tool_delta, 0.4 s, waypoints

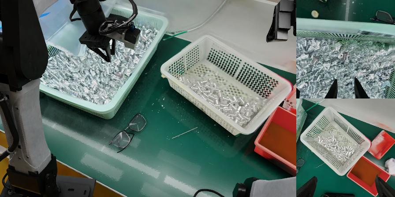R 280 296 349, 3 88 47, 100 1 -9, 92. L -112 471 486, 21 97 -9, -36 0 -93, 24. Camera 611, 0 82 58, 100 0 0

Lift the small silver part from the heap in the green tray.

L496499534495499516499
